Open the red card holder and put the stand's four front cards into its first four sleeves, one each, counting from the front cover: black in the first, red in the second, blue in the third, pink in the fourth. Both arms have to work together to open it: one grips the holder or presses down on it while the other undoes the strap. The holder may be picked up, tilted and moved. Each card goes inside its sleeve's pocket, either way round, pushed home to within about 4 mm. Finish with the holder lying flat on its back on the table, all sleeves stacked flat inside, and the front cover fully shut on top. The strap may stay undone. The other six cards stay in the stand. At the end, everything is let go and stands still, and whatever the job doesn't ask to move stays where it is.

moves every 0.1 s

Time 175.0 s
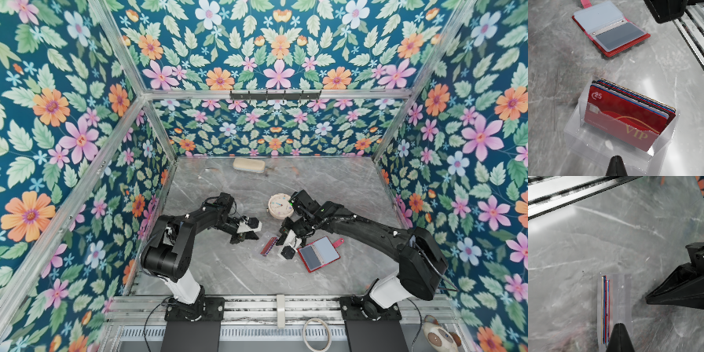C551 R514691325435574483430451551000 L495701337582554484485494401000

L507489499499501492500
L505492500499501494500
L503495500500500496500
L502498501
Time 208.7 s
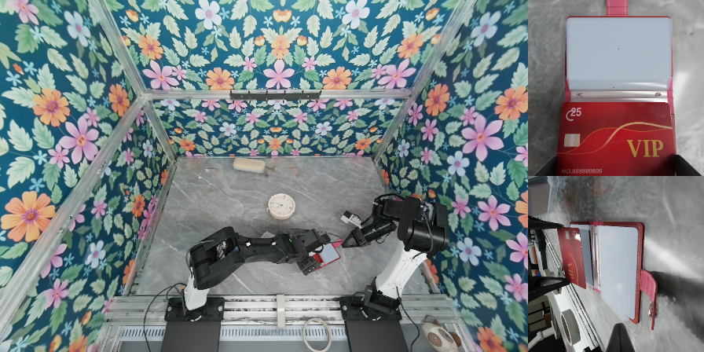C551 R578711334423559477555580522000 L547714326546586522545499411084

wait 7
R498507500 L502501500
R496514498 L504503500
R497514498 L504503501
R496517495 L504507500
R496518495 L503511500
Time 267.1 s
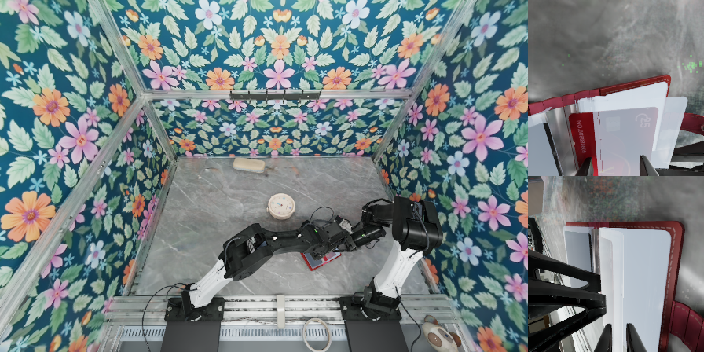C551 R570717331422558477553581523012 L560721337538590521579457543036

R501503499 L504502502
R501503499 L505502503
R501503499 L505497503
R501503499 L505492502
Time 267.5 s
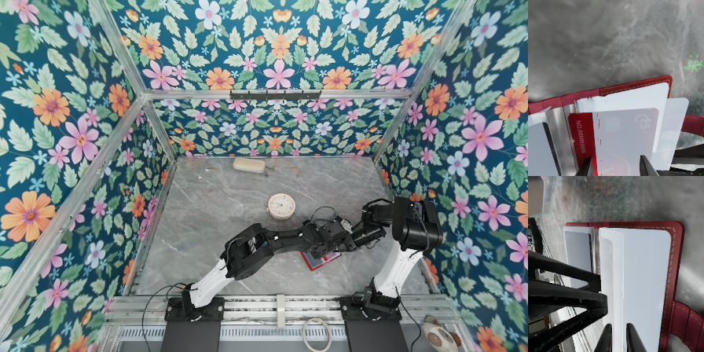C551 R570717331422558477553581523012 L561721337536591520580459544036

R501503499 L503489501
R501503499 L501487500
R501503499 L498487499
R501503499 L495487498
R501503499 L494487497
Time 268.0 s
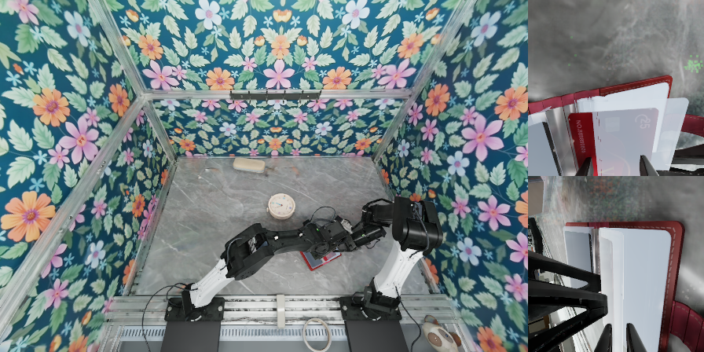C551 R570717331422558477553581523012 L561721337536591520580459544036

R501503499 L492488496
R501503499 L489488495
R501503499 L488489494
R501503499 L491488496
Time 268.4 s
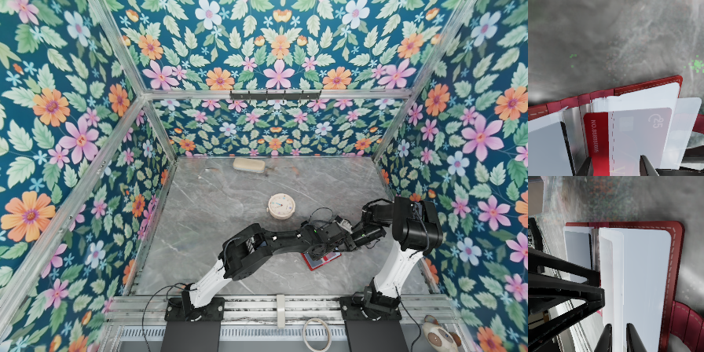C551 R570717331422558477553581523012 L559721336536591520580459544036

R501503499 L495486497
R501503499 L495486497
R501503499 L495486497
R501503499 L495486497
R501503499 L495486497
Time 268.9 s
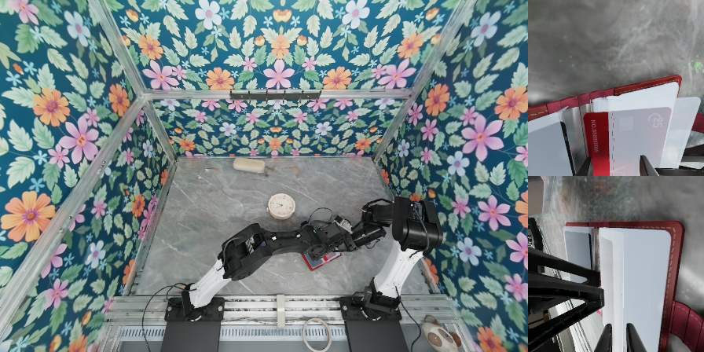C551 R570717331422558477553581523012 L558721336537591520580458544036

R501503499 L495486497
R501503499 L497487498
R501503499 L502488501
R501503499 L504490502501500497500
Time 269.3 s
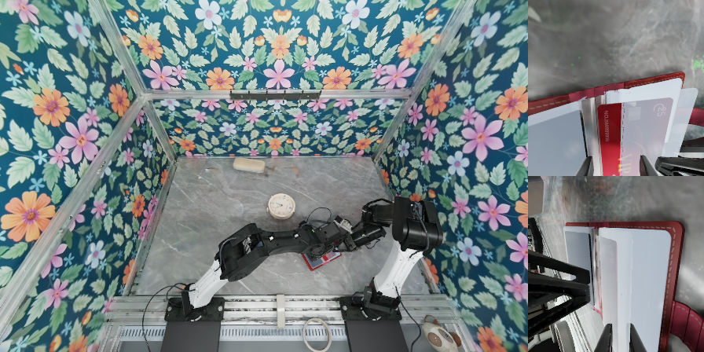C551 R570717331422558477553581523012 L556719335535591520580459544036

R501503499 L504494502
R501503499 L504496502
R501503499 L504497501
R501503499 L504498501
R501503499 L504498501
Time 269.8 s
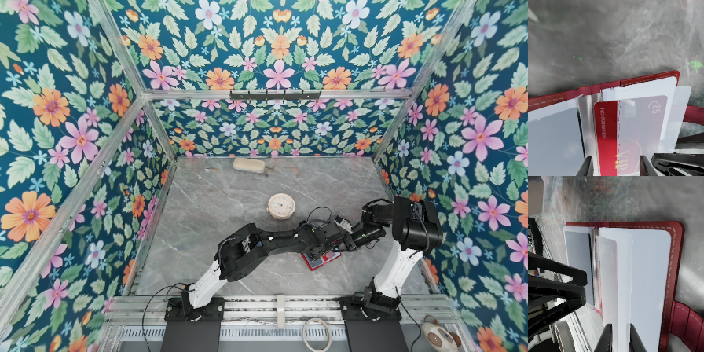C551 R570717331422558477553581523012 L556718335536591520580459544036

R501503499 L503498501
R501503499 L502498501
R501503499 L502499500
R501503499
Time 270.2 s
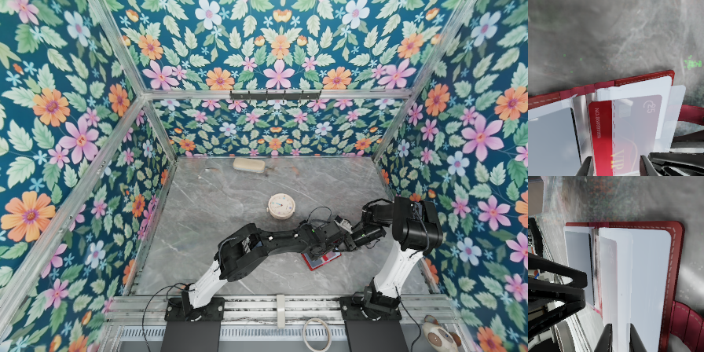C551 R570717331422558477553581523012 L557718336537591521579458543036

R501503499
R501503499
R501503499 L500503500499500501500
R501503499 L500505500
R501503499 L501508500498500503500
R501503499 L501511500498500504500
R501503499 L501512500498500504500
R501503499 L500516499498500504500
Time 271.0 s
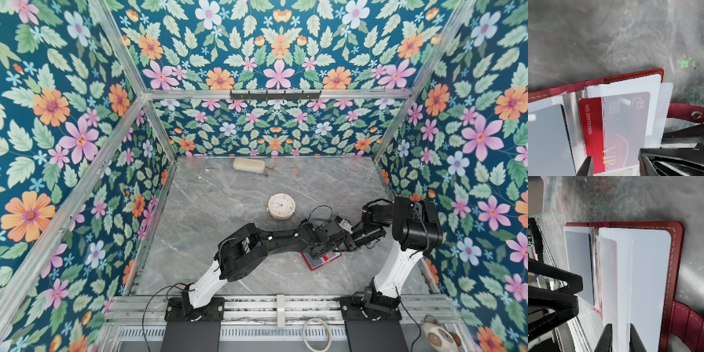C551 R570717331422558477553581523012 L558716336538590521579456543036

R501503499 L497521498497500505500
R501503499 L497522498497500506500
R501503500 L497523498497500506500
R501503499 L497525498497500506500
R501503499 L497524498497500506500
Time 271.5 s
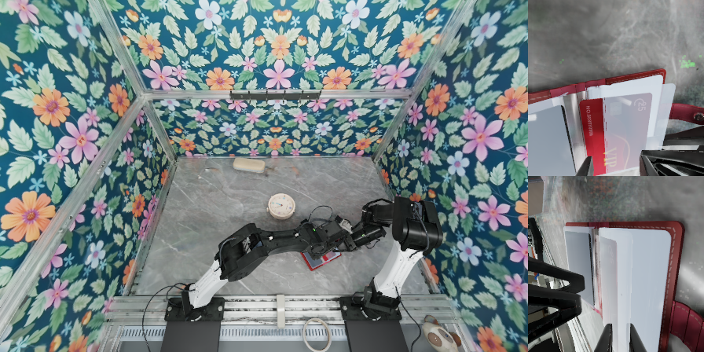C551 R570717331422558477553581523012 L558717336537590521579457543036

R501503499 L497522498497500506500
R501503499 L498521498497500505500
R501503499 L498520499497500505500
R501503499 L498520498497500505500
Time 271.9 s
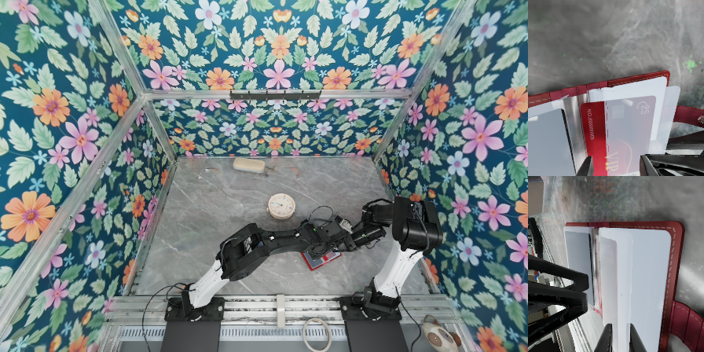C551 R570717331422558477553581523012 L558719336536591520580459544036

R501503499 L497518498498500505500
R501503499 L496511498498500503500
R501503499 L498504499
R501503499 L498504499
R501503499 L498504499
R501503499 L498504499
R501503499 L498504499
R501503499 L498504499
R501503499 L498504499
R501503499 L498504499
R501503499 L498504499
R501503499 L498503499
R501503499 L500503500
R501503499 L501503501
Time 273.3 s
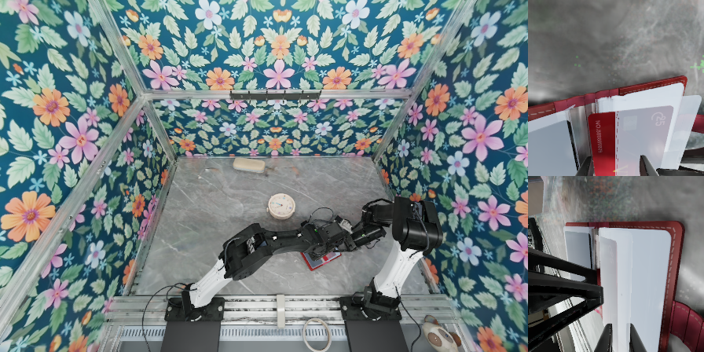C551 R570717331422558477553581523012 L558721336534592519581461544036

R501503499 L503503502
R501503499 L505503502
R501503499 L506502503
R501503499 L508501504
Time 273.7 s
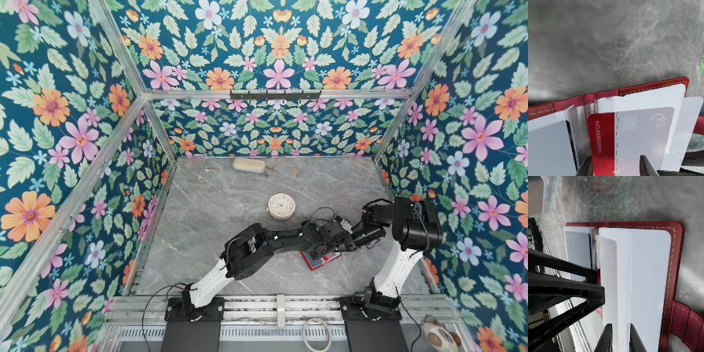C551 R570717331422558477553581523012 L558722336532593518582463545036

R501503499 L509501504
R501503499 L509501505
R501503499 L510500505
R501503499 L511499506502500497500
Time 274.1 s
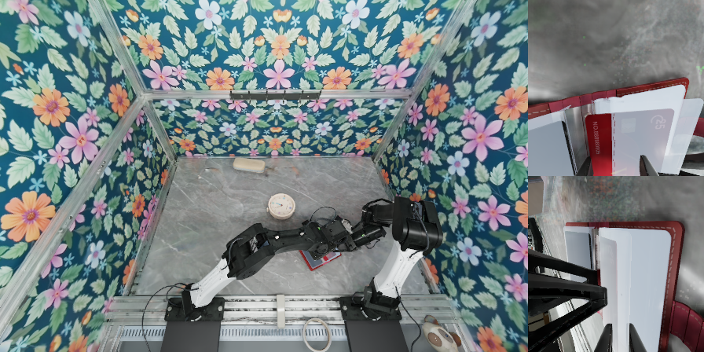C551 R570717331422558477553581523012 L559722336530594517582465545036

R501503499 L512499506502500497500
R501503499 L512498507502500497500
R501503499 L512498506502500496500
R501503499 L512498506503500495500
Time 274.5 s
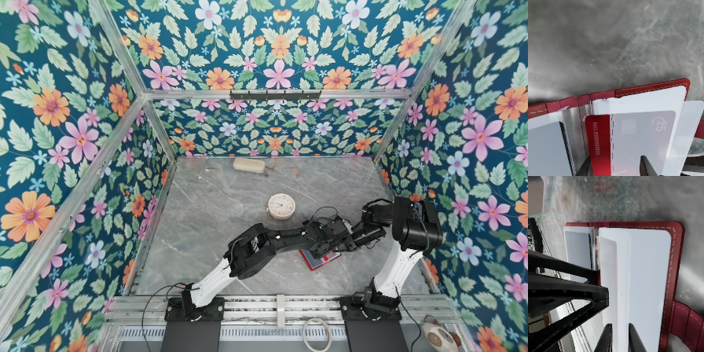C551 R570717331422558477553581523012 L559722336529594517583467545036

R501503499 L512498506503500495500
R501503499 L512498506503500495500
R501503500 L512498506503500495500
R501503499 L512498506503500495500
R501503500 L512498506503500495500
R501503499 L512498506503500495500
R501503499 L512498506503500495500
R501503499 L512498506503500495500
R501503499 L512498506503500495500
R501503499 L512498506503500495500
R501503499 L512498506503500495500
R501503499 L510497506503500495500
R501503499 L509496505503500495500
R501503500 L508495504503500495500
R501503499 L507495504503500495500
R501503499 L507495504503500495500
R501503499 L507495504503500495500
R501503499 L507495504503500495500
R501503499 L507495504503500495500
R501503499 L507495504503500495500
R501503499 L507495504503500495500
R501503499 L507495504503500495500
R501503499 L507495504503500495500
R501503499 L507495504503500495500
R501503500 L507495504503500495500
R501503499 L507495504503500495500
R501503499 L507495504503500495500
R501503499 L507495504503500495500
R501503499 L507495504503500495500
R501503499 L507495504503500495500
R501503500 L507493504503500495500
R501503499 L507492504503500495500
R501503499 L508491504503500495500
R501503499 L508489505503500495500
R501503499 L508489505503500495500
R501503499 L508490504503500495500
R501503499 L508490504503500495500
R501503499 L508490505503500495500
R501503499 L508490505503500495500
R501503499 L508490504503500495500
R501503499 L508489504503500495500
R501503499 L508489505503500495500
R501503499 L508489505503500495500
R501503499 L508489505503500495500
R501503499 L508489505503500495500
R501503499 L508490505503500495500
R501503499 L508490504503500495500
R501503499 L508490504503500495500
R501503499 L508489505503500495500
R501503499 L508489505503500495500
R501503499 L509488505503500494500
R501503499 L509487505503500494500
R501503499 L509486505503500494500
R501503499 L510485505503500494500
R501503499 L510484505504500493500
R501503499 L510484505504500493500
R501503499 L510484505503500493500
R501503499 L510484505503500493500
R501503499 L510484505503500493500
R501503500 L510484505504500493500
R501503499 L510484505503500494500
R501503500 L510484505503500494500
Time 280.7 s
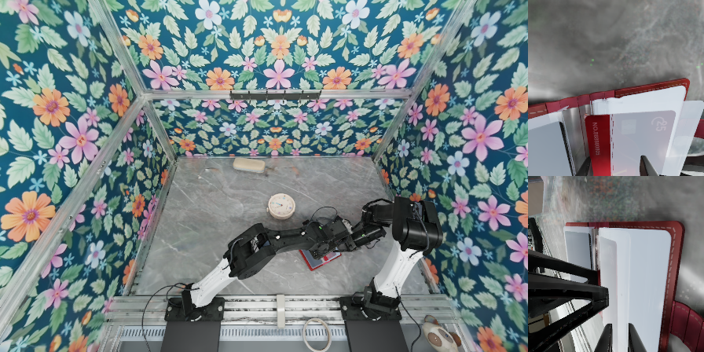C551 R570717331422558477553581523012 L559722336529594517583466545036

R501503499 L509485505503500494500
R501503499 L509485505503500494500
R501503499 L508486504503500495500
R501503499 L500489501
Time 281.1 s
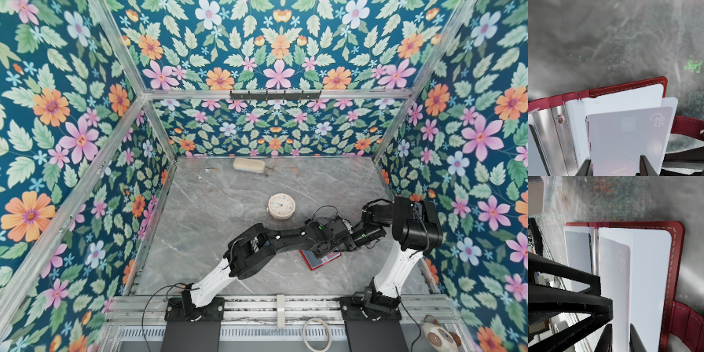C551 R570717331422558477553581523012 L562721338534592519581461544036

R501503499 L497491500
R501503499 L497491499
R501503499 L498492499
R501503499 L499494500
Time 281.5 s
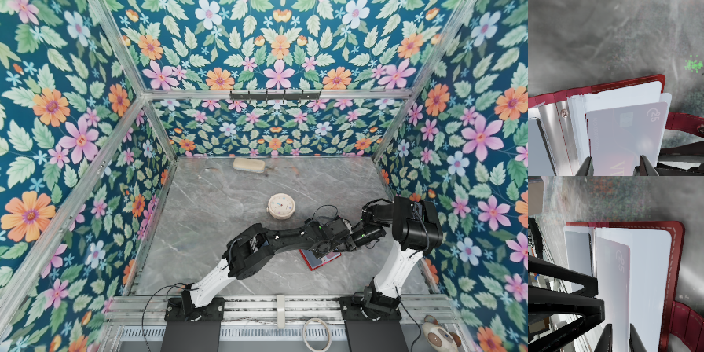C551 R570717331422558477553581523012 L562718338535592519580460544036

R501503499 L500496500
R501503499 L496506498499500503500
R501503499 L494513498498500505500
R501503499 L494514497498500505500
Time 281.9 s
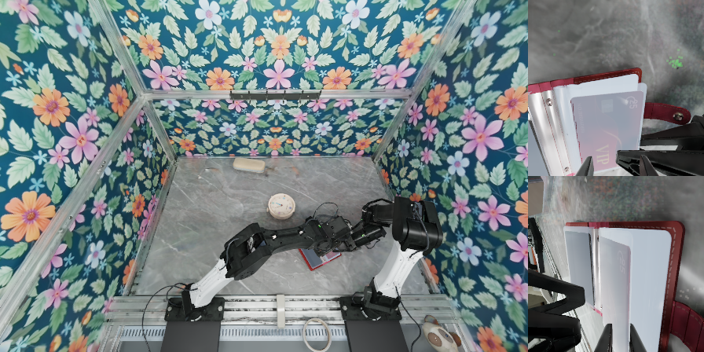C551 R570717331422558477553581523012 L563715338538590520579457544036

R501503499 L494513498498500505500
R501503499 L496513498498500504500
R501503499 L497512499499500503500
R501503499 L497512499
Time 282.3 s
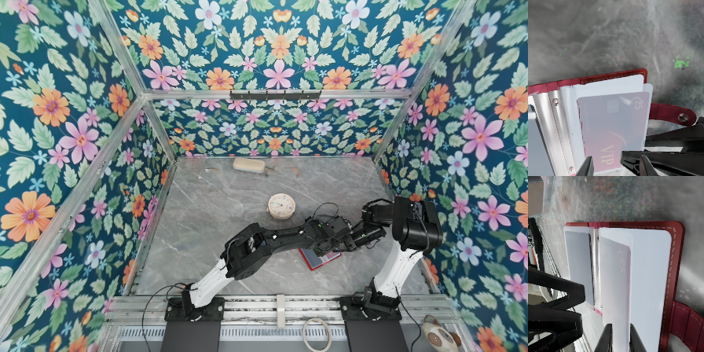C551 R570717331422558477553581523012 L562716338536591520580459544036

R501503499 L498511499
R501503499 L498507499
R501503499 L499504499
R501503499
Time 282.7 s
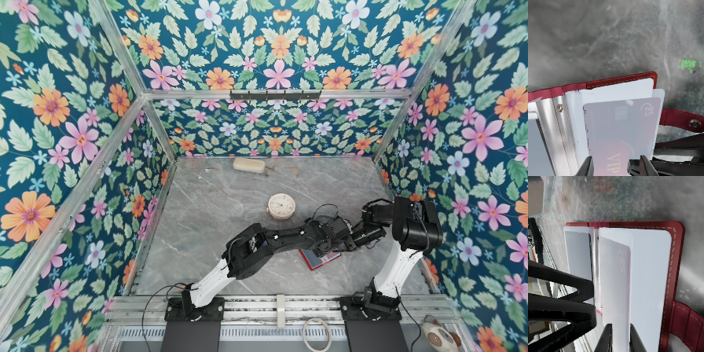C551 R570717331422558477553581523012 L562718338535592519580460544036

R501503499
R501503499
R501503499 L492488497504506499484
R501503499 L486475493508511498484
R501503499 L487473494508510498491
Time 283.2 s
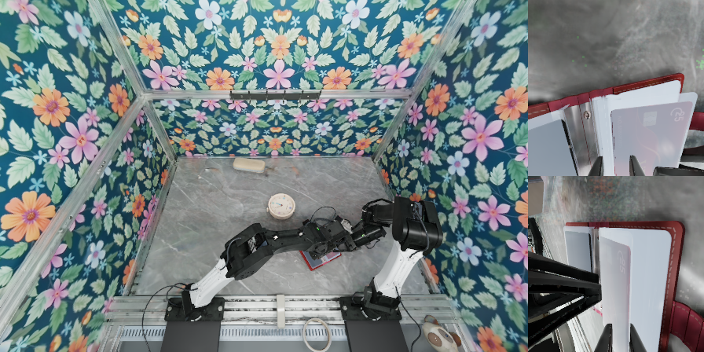C551 R570717331422558477553581523012 L557721336531593518585464539021

R501503499 L489457496512514492500
R501503499 L489452498516518488500
R501503499 L479457493518521489492
R501503499 L480459493519523489492
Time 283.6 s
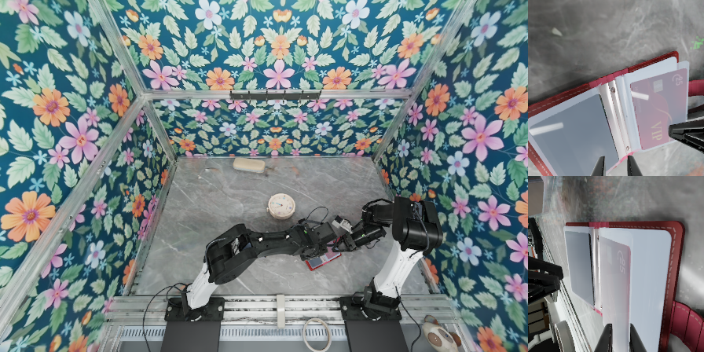C551 R570717331422558477553581523012 L549714332538590521588458521016

R498498498500499498500 L484460494520524488492
R495494496500499497500 L484461494520525487500
R493489494501499496506 L483461495520525487500
R491485493501499496506 L482461495520525487500
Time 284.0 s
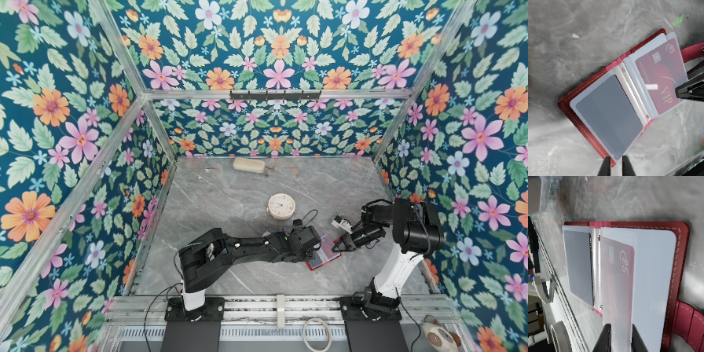C551 R569716331424561478555579527016 L540708329547585524588453493010

R489483493501500494508 L483462497520526486500
R487481493500503494505 L483464497520526486500
R485478492500505494507 L480467499519527487490
R483475492500506495505 L478468501519527487490
